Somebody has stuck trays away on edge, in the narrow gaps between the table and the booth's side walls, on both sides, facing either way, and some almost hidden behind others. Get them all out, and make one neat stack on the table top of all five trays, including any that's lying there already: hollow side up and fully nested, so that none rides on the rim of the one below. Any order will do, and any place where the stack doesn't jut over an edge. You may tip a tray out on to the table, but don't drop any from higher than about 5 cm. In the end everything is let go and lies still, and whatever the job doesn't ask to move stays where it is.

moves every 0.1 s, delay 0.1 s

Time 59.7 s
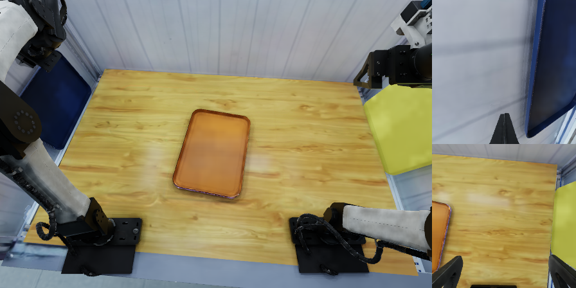C562 R584581327500590544600500499094 L370598360420560507560580491000

L533480484507499488500
L532478483508499488500
L534475483510499487500
L528470487511499491500
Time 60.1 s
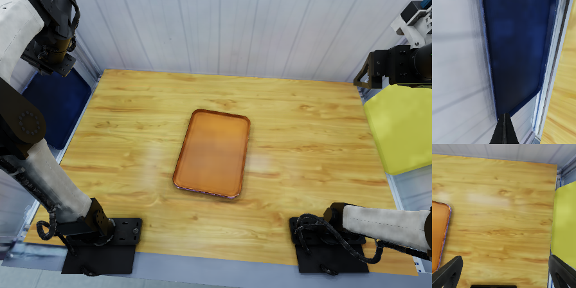C562 R584581327500590544600500499094 L381604357435576504575565489000

L532468486512500489500
L535470485512500487500
L529469487512500490500
L532474486510501489500
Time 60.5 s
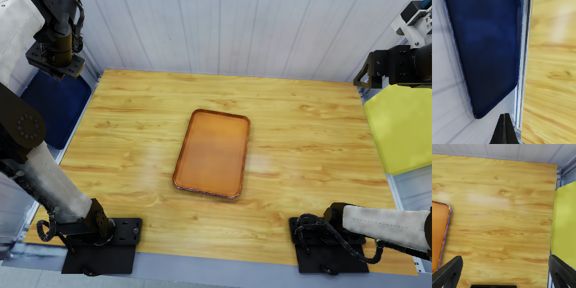C562 R584581327500590544600500499094 L391605354448585506585552490000

L535481484508502488500
L530483485506502490500
L533485485506502489500
L535486486506502488500
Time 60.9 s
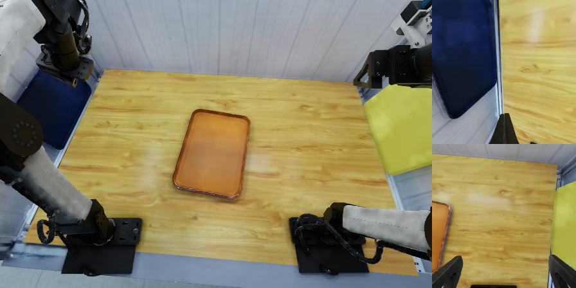C562 R584581327500590544600500499094 L401607350464593506592537489000

L532486485506502489500
L534487486506502488500
L535489486506502487500
L532488487506502488500
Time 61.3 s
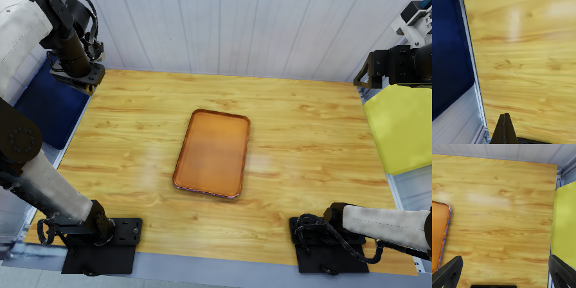C562 R584581327500590544600500499094 L411611346480598503597520487000

L535489488506503487500
L537490490506503486500
L534489492507503487500
L536491494508503487500
